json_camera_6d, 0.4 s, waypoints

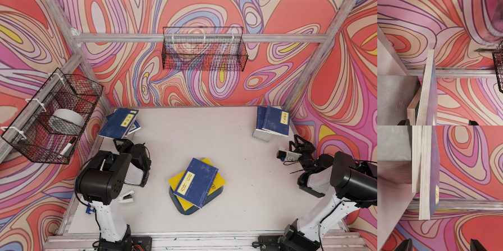R 511 71 824, -7 -74 67, -1 -67 -74, 50. L -331 86 798, -80 -44 41, -4 -65 -76, 50. Camera 798, 0 -64 -77
{"right": {"position": [0.511, 0.071, 0.824], "rotation": [-0.997, 0.061, -0.044, -0.008, -0.669, -0.744], "gripper": 0.050}, "left": {"position": [-0.331, 0.086, 0.798], "rotation": [-0.601, 0.623, -0.501, -0.035, -0.646, -0.762], "gripper": 0.050}}

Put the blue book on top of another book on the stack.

{"right": {"position": [0.505, 0.042, 0.869], "rotation": [-0.994, 0.090, -0.068, -0.008, -0.651, -0.759], "gripper": 0.050}, "left": {"position": [-0.331, 0.086, 0.798], "rotation": [-0.600, 0.625, -0.499, -0.036, -0.645, -0.763], "gripper": 0.050}}
